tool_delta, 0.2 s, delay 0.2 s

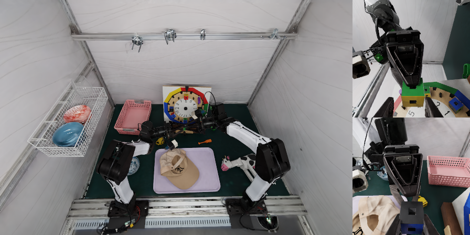R 65 640 469, -97 26 -2, -3 -1 100, 25. L 29 641 464, 98 -9 19, 9 100 3, 35. Camera 881, 0 77 64, 100 0 0

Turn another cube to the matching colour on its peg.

R500500500500500500490 L500505511498499498499
